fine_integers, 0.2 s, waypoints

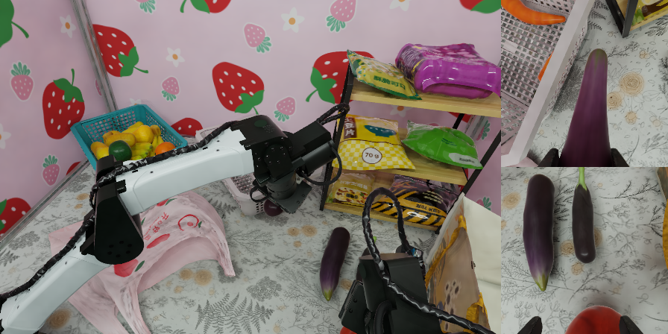R 180 -285 111, 66 -4 -75, -24 -96 -16, 56. L 374 -106 143, 53 -3 -85, -41 -88 -22, 36. Camera -106 -143 615, 75 18 -63, 23 -97 0
18047,-28473,11131,-28462,4396,-10932,5641,37410,-10598,14290,-28368,7197,-8194,3589

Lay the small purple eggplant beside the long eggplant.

18021,-28488,11119,-28480,4394,-10914,5725,35225,-11545,12953,-28608,5964,-7898,2430
